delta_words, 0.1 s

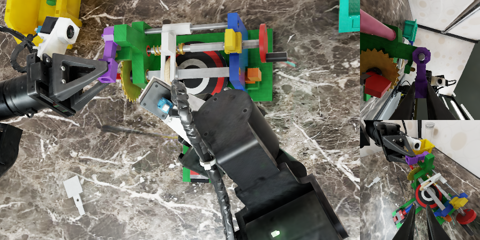R -158 515 56, -67 58 48, 58 0 81, 22. L -289 516 111, 97 8 22, 3 -97 23, 20. Camera 692, -31 95 8, 95 32 0

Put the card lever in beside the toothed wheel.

R right 0 open 1 L left 3 down 7 near 2 tipaway 6 close 20
